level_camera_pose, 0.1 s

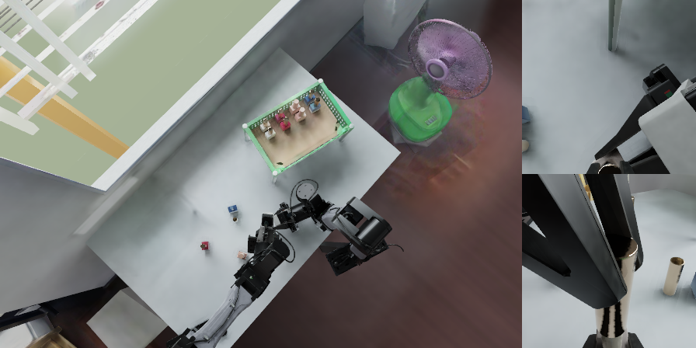R 23 1268 38, -89 22 -40, -40 4 91, 19. L 17 1200 33, 10 72 69, 99 -3 -11, 14. Camera 1322, 0 99 17, 100 0 0
R506817259411522460460504591019 L504800258510572569599497489014

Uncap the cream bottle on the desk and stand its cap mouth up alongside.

R505821260410519460459495591000 L504799258509570571599499489000
